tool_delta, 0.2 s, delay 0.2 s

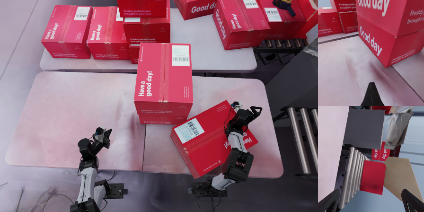R 584 1034 436, 86 20 46, 16 -98 13, 94. L -278 1056 332, 47 28 84, 88 -2 -48, 0. Camera 1248, 1 91 42, 100 -1 0

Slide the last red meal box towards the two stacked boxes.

R503484486505502495499 L500500500500500500500
